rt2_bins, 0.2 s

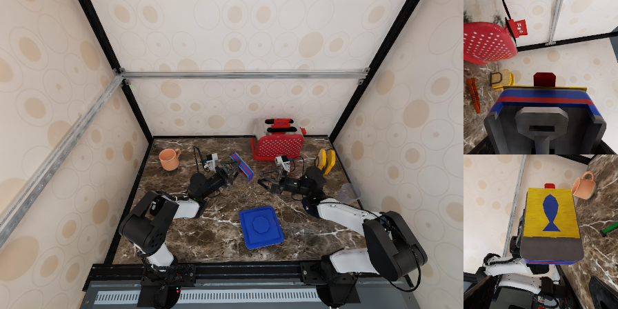R 287 -55 245, 27 96 0, 24 -7 -97, 94. L 350 35 242, 57 -81 16, -21 5 98, 76. Camera -121 66 879, 64 -1 -77, -1 -100 0

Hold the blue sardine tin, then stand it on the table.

0 128 128 128 128 128 128 0 128 128 128 128 127 128 77
